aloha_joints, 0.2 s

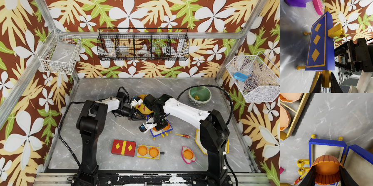R joints 43 115 93 -68 0 -76, 273 -39 84, -1 1 -100, 87 49 -1, 38. L joints -16 123 77 -40 78 10, 321 37 100, -27 -94 -21, -28 -13 95, 14. Camera -117 59 888, 63 0 -78, 0 -100 0
[-0.287, 2.149, 1.352, -0.704, 1.368, 0.177, 0.15, 0.747, 2.000, 1.628, -1.191, -0.004, -1.332, 0.41]

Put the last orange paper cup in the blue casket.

[-0.287, 2.149, 1.352, -0.704, 1.368, 0.177, 0.00, 0.748, 1.999, 1.648, -1.213, 0.006, -1.314, 0.50]
